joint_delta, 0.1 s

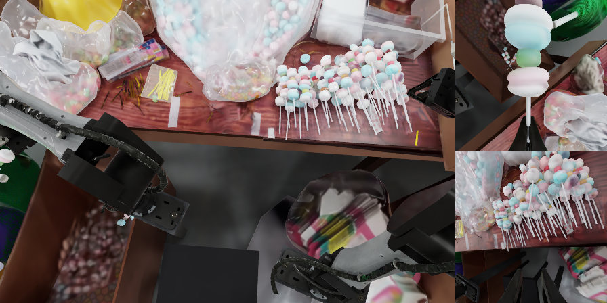R joints -15 104 105 -77 -32 -16, 391 -244 241, 34 46 -82, 16 -89 -43, 22. L joints 85 68 66 -73 -7 -77, 2 462 191, -9 27 -96, 31 92 22, 3. Camera -65 -25 814, 32 14 -94, 40 -92 0

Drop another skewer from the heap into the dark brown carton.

R500500500500500500501 L507485486492499493499
